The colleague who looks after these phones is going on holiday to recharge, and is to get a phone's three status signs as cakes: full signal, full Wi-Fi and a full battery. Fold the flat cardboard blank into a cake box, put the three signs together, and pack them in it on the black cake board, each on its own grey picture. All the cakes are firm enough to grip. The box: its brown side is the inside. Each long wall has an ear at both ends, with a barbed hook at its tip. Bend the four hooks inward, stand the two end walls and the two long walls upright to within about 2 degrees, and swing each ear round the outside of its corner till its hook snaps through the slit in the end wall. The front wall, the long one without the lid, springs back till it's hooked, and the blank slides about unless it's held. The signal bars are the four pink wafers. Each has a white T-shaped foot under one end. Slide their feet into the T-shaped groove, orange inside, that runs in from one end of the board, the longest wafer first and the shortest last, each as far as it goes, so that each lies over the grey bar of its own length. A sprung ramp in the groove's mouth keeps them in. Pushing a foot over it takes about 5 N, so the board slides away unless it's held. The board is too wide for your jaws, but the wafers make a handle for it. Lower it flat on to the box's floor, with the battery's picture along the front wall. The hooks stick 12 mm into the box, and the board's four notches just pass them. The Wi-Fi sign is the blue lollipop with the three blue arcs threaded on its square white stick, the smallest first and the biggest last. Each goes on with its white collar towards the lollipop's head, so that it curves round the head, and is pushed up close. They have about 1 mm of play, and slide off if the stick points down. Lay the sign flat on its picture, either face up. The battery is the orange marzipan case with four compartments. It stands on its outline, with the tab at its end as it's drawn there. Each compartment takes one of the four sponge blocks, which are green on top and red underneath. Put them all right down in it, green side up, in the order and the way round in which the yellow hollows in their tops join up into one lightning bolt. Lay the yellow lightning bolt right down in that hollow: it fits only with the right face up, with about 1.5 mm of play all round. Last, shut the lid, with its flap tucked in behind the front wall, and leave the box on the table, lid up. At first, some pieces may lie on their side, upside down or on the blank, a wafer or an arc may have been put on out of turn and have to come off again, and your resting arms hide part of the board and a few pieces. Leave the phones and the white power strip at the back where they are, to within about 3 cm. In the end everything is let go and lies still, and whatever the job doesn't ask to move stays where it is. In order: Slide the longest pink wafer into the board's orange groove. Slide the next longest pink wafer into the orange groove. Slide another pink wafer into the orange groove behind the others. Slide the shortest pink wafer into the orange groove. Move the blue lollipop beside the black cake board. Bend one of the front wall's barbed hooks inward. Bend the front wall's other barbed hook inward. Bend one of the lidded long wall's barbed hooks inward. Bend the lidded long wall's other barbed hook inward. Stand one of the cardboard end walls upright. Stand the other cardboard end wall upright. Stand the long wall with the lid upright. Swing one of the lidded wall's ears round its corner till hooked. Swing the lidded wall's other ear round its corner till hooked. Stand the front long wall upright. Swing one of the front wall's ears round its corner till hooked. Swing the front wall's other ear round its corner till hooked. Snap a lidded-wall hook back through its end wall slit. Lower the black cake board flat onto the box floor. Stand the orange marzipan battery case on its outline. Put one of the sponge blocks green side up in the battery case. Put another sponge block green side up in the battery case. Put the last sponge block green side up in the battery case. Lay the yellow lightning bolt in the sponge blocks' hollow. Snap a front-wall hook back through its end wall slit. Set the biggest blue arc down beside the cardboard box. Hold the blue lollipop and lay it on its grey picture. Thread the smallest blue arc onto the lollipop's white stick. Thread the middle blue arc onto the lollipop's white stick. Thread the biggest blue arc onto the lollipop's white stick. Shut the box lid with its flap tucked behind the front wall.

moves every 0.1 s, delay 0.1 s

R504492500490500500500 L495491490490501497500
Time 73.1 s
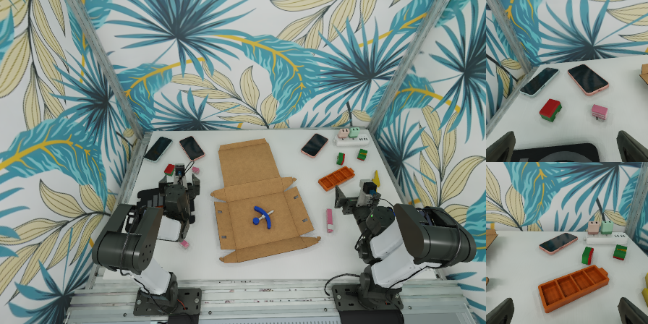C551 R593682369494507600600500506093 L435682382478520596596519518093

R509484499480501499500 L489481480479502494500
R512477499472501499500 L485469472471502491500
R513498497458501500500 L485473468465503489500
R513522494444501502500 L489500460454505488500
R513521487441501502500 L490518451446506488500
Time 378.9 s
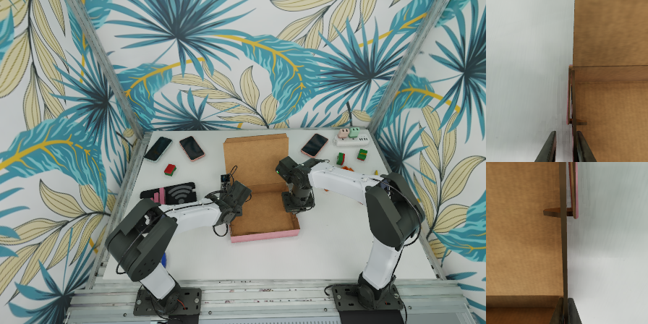C551 R543702353498600501600502510002 L480702361494580560600500510018

R501503500 L500469492
R501503500 L500466494
R501503500 L500474494
R501503500 L500484493
R501503500 L499493493
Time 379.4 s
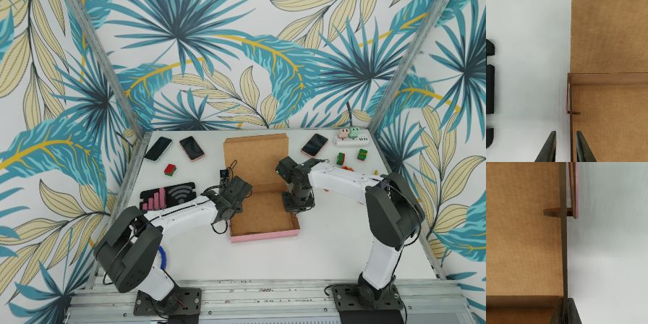C551 R543702353498600501600502510002 L481693360494579561599499510018

R501503500 L500495494
R501503500 L501494496
R501503500 L502493497
R501503500 L502493498
R501503500 L501494499
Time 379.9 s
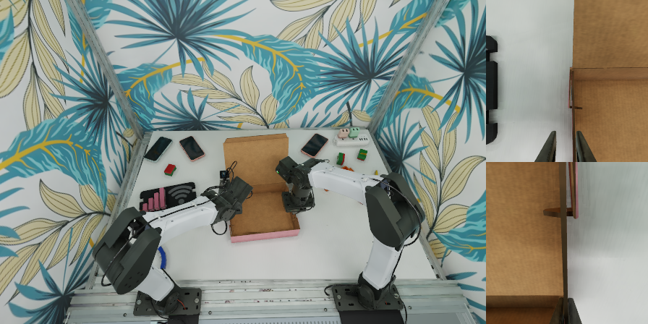C551 R543702353498600501600502510002 L480692359494580560599500510018

R501503500 L500497500
R501503500
R501503500
R501503500
R501503500
R501503500500500499515 L492491501499500499500
R501503500500500499515 L483482501497500499500
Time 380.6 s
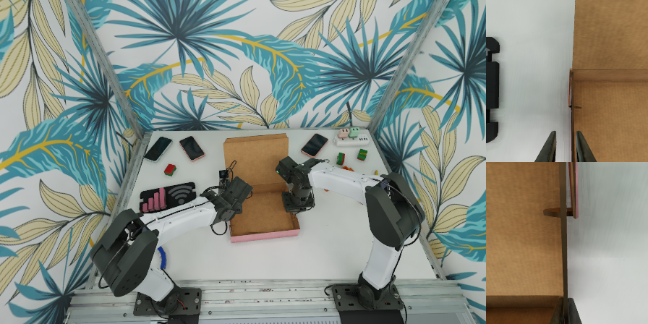C551 R543702353498600500600502510003 L480691359494579561599499511018

R501502500500500499511 L459487502493499498517
R502494499 L439497503489499498517
R501480500 L427511499485500499523
R500470500 L427522493482504500514
R500461500 L432525491480507499521
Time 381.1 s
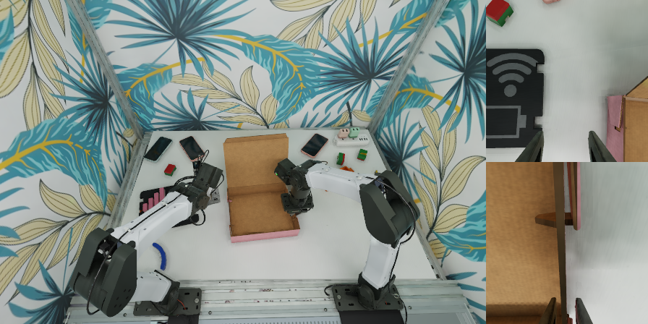C551 R543704353500600499600500510016 L458685362489582556597497523044

R498455502 L435523493481508497515
R500464500 L437520494482509495522
R501476498 L438519498483509494515
R502486496 L440516502484509494521
R501488498 L441516503485509494514
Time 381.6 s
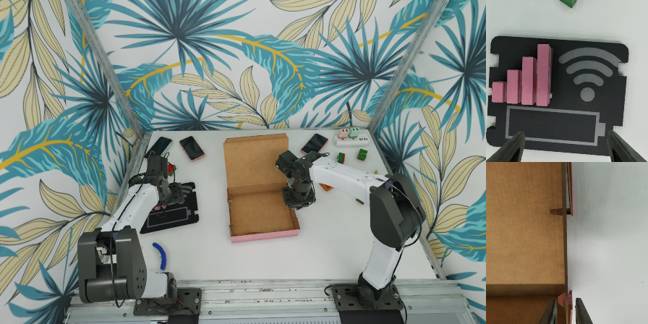C551 R543695354499600500600501509016 L427690361487591539596501529075

R500488500 L459524501488510494511
R499488500 L476532499491510494500
R499489501 L496528497494509494500
R499491501 L504519500497508494500
R499495501 L506511501500506495500
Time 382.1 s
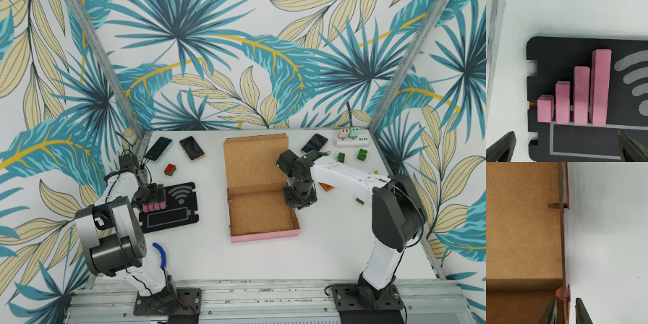C551 R543693353499600500600501509016 L407697361491596525596503526092

L505510501500504495500
L505510500499503495500
L504510499499503495500
L504510499499502496500
L503507499499501497500
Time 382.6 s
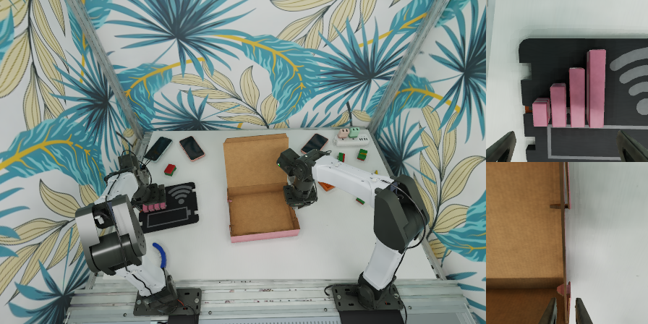C551 R543692353499600501600501509016 L408698362494596526597500523092

L503505499
L502502499
hold
hold
hold
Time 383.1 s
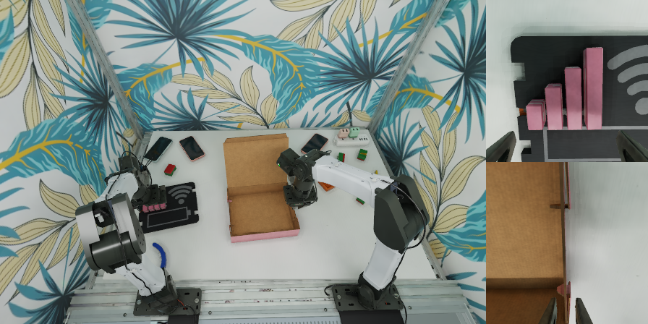C551 R543692353499600501600501509016 L409699362496597525597498522092

L499508501
L498516503
L498520503
L498519504
L497514506
L497511507503500502500
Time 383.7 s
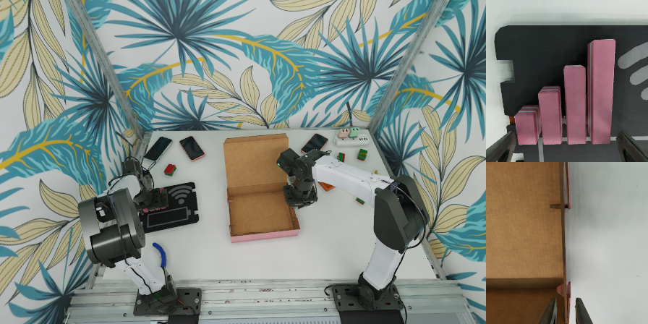C551 R543692353499600501600501509016 L409706361497597523597498522092

L498506506
L498502504
L498499504
L499499503
L499499502
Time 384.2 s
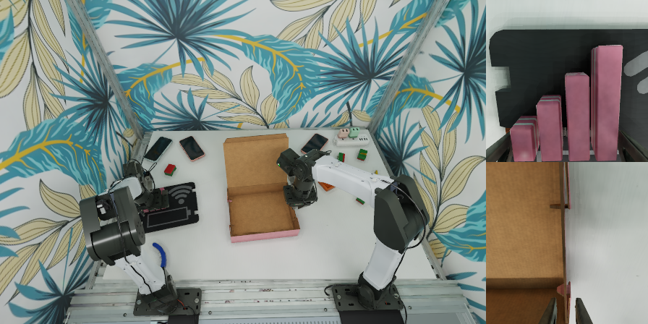C551 R543692353499600501600501509016 L408708362496597525597498522092

hold
hold
hold
R503490500 L500500501500500500482
R506479499501499500500 L499500500500500500482
R517477496504498500500 L499500500500500500490
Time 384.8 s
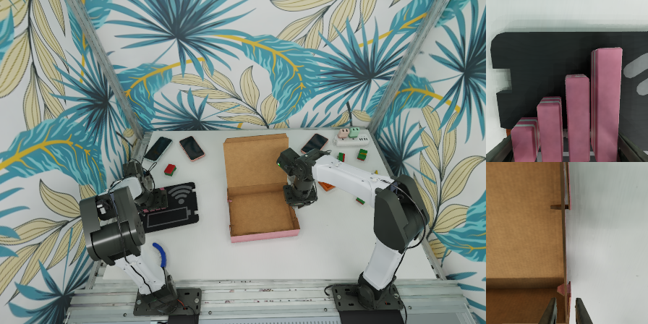C551 R543692353499600501600501509016 L408708363496597526597498522085

R528480492506497501500 L500500501500500500493
R541481488510495501500 L501485500500500500493
R546483487512493501500 L502470499500500500493
R547484488513492501500 L511464493
R546485491514490501500 L520458488
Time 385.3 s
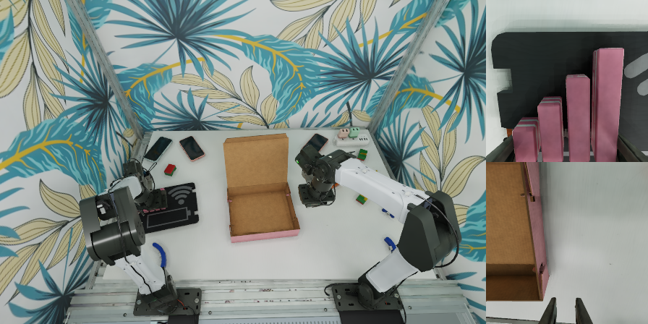C551 R555683350496599510599503510016 L409707361496597523597499522082

R546485492515490501500 L531457481504501501490
R547486491515489501500 L540459474505501500490
R548485490517488501500 L544465466503500499490
R549484489517486501500 L544469461502498499504
R542486489515485501500 L542469461502497499500
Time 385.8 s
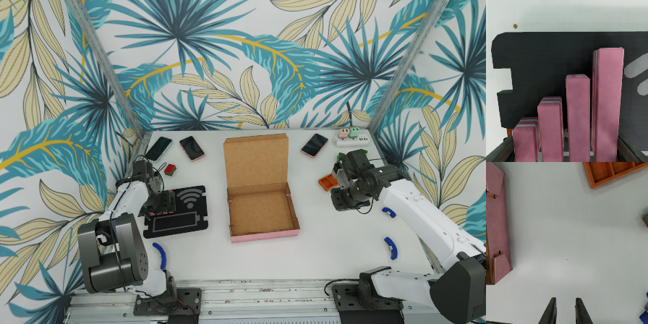C551 R578676346494596529599502513016 L423696352497597523599499517082

R535488491513484501500 L541468461502496500490
R515495494508485501500 L542466463502496500490
R501501497504486501500 L543467464502496499504
R490503499502488502500 L545469472502495499500
R491504499501491502500 L547468482502494499490
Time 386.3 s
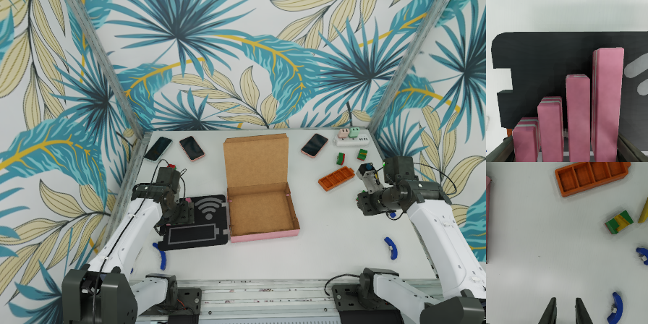C551 R591671344492591540598500519016 L441687339498597523599499511082

R493504499501494502500 L549469500504493499490
R494504499501495502500 L551469516506492499504
R495503499501497502500 L551476526506491498500
R497500501 L552479531506492498490
R498498502 L552481533507492498490
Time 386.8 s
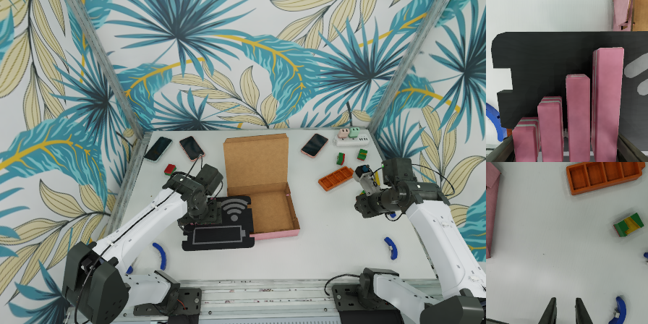C551 R589673343488591539596502526016 L465680337497598520600501507082

R500499502 L554481534507494497504
R500500501 L555482533507494497500
L555482532507495497490
L551483529507496497490
L548484526507496497504
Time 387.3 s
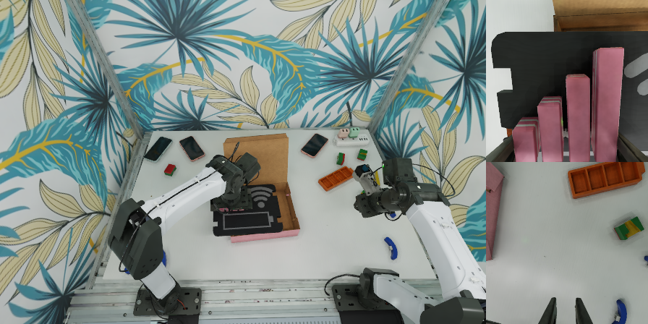C551 R589672344487590541596502527016 L488680348498598521600501507082

L532496518506496498500
L520507513505496499490
L508520509505496499490
L503528509505496499504
L502519508506497498500
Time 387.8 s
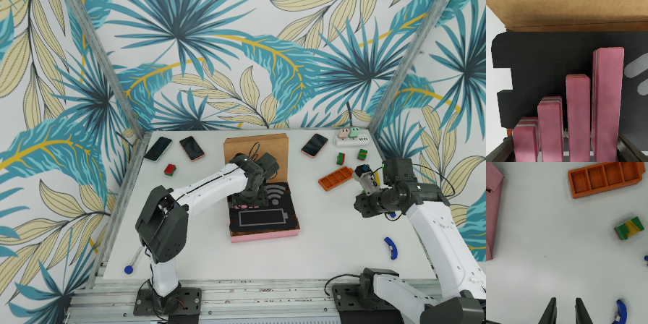C551 R589672344487591540596502527016 L499686352497598520600501508082

L505504510507497497490
L507491513508497496490
L506489512507497496490
L503490509506498498504
L502490508505498498500
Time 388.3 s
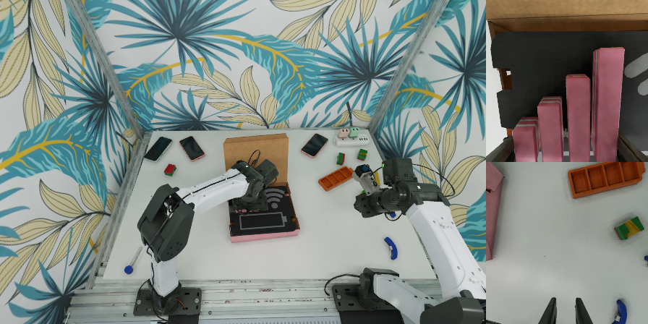C551 R589672344487591540596502527016 L499692353497598521600501509081

L501490507505498498490
L501491505504498498490
L501491504503499498504
L501492502
L501492501502500499490
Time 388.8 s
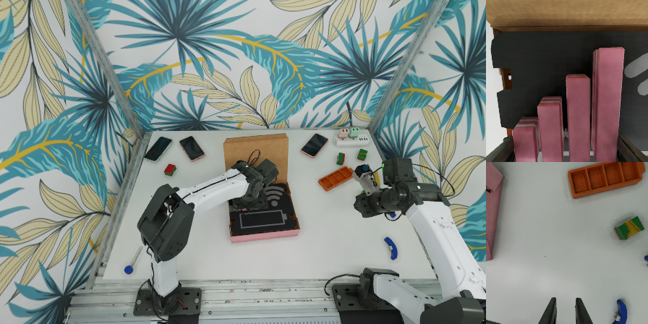C551 R589672344487591540596502527016 L499692354497597524599501511081

L501492501
L501493501502500499504
L501494501
L502497500500500499490
hold
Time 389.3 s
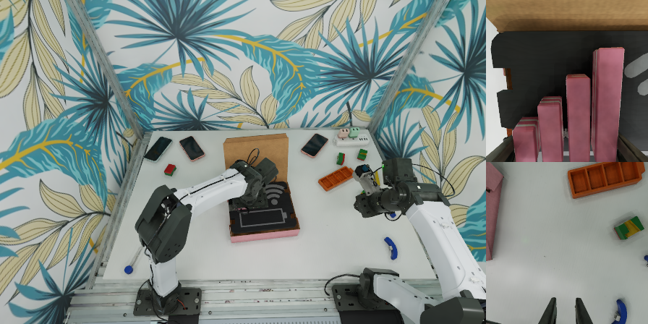C551 R589672344487591540596502527016 L499690354498597525599499511081

L501500500500501500504
hold
L501500499499501500490
hold
L501502500499500500504
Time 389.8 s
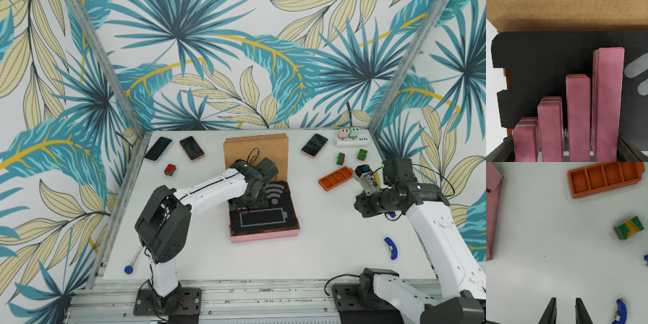C551 R589672344487591540596502527016 L499690355498597526599499511081

L501505500499499500500
L501509500498499500490
L501513500
L501517500498499500504
L501520499
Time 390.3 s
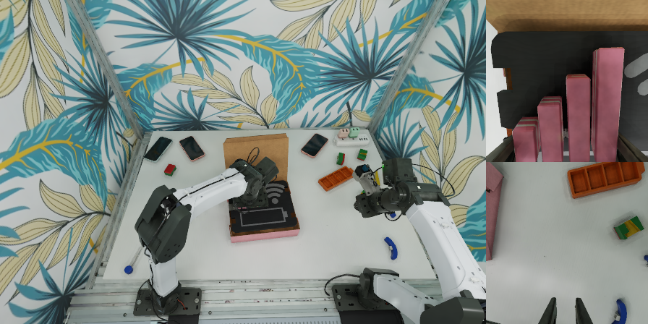C551 R589672344487591540596502527016 L500689355498596526599499511081

L499526499498499500490
L498532497497499501490
L497536497497499501504
L498536498497499501500
L499538499497499501490
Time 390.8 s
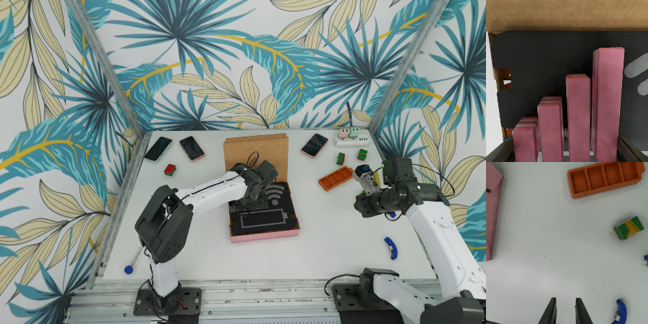C551 R589672344487591540596502527016 L500693355500596527599497511081

L499539499497499501490
L498538500497499501504
L498536500497499502500
L498532499497500502490
L498530498497500501490
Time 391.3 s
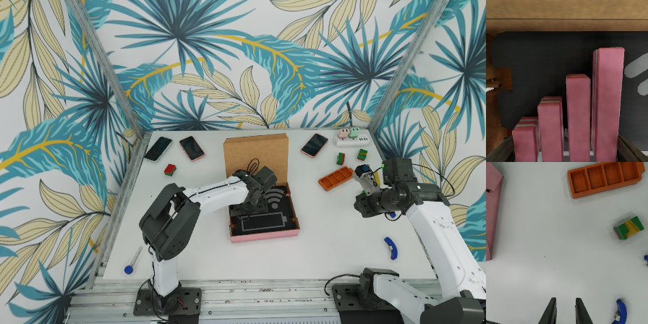C551 R589672344487591540596502527016 L500701355500596528599497511081

L496527497496500502504
L496524497496500502500
L496522496496500502490
L496520496496500502490
L496520496496500502504
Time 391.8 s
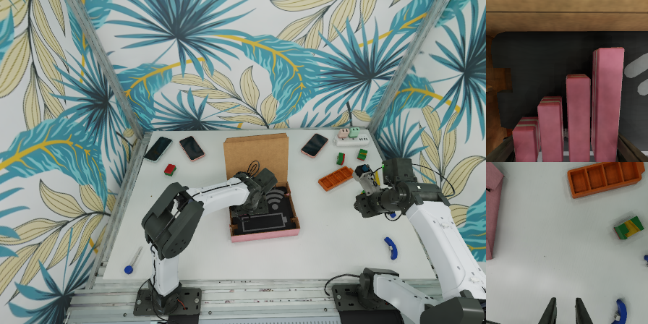C551 R589672344487591540596502527016 L501703356500596528599497511081

L496520496496500502500
L496518495496500502490
L496512496497500501490
L498504498499500500504
L498501499
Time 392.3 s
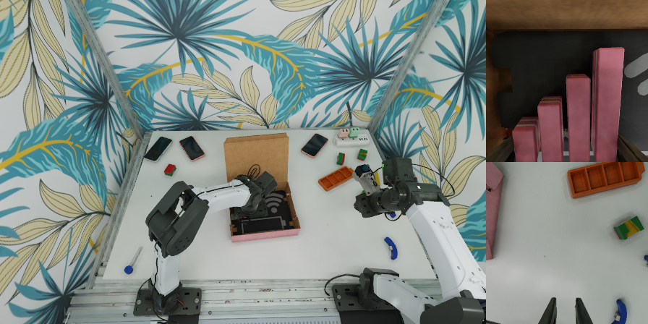C551 R589672344487591540596502527016 L500707355499597525599499511081

L498501500
L498501500499500500490
L499501499
L499501499499500500504
L498501500
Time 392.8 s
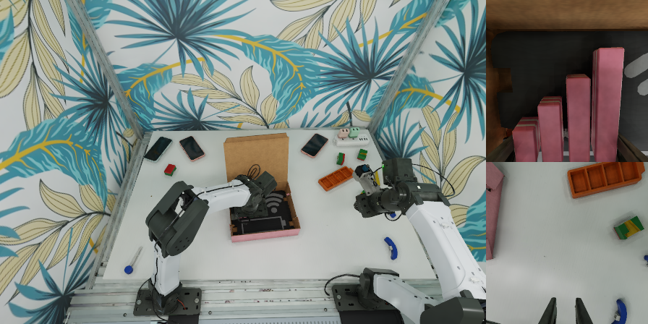C551 R589672344487591540596502527016 L500707355499597525599499511081

L498501500
L498501500500500500490
L498501500
L498501500500500501504
L499502499
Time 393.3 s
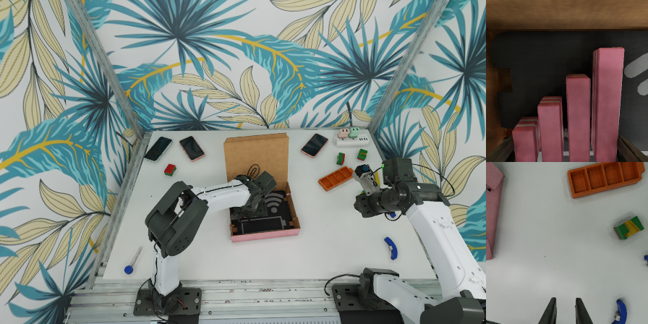C551 R589672344487591540596502527016 L500707355499597525599498511081

hold
R503507516497511501510 L499501499499500501514
R505514532493523503510 L499501499499500501510
R508518546492532504515 L499501499499500501506
R511516555493537504510 L500501496
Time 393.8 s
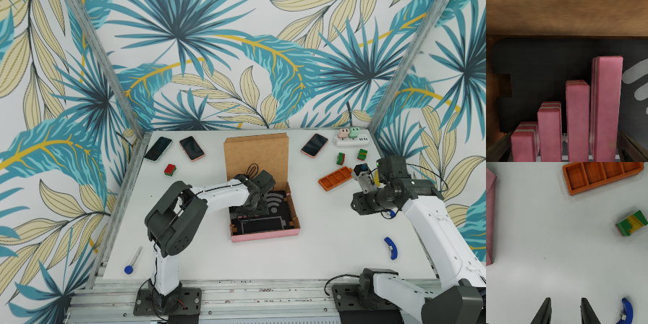C551 R589676347489593534598505517028 L500707356501596526599496512091

R513511557496539503515 L500486495
R512504557498539503510 L500471495
R512507555497538503514 L500456497
R511511551495538504509 L501446499
R511513547494537503513 L499455497
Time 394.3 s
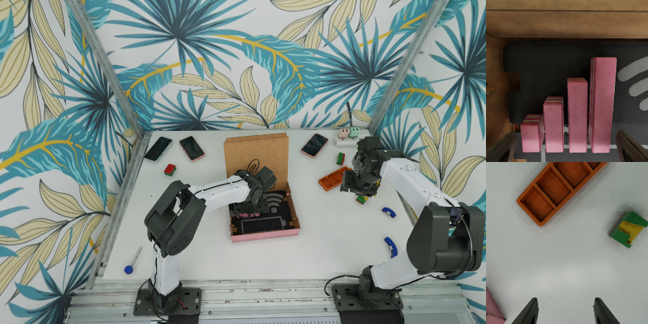C551 R592684365497597524597508477049 L500704356499597524599498512091

R511513545493537503509 L497469495
R511513540492536503513 L496483493
R511514536491535503508 L497489494
R511514530490532503511 L499489496
R511514527490531503507 L500489498
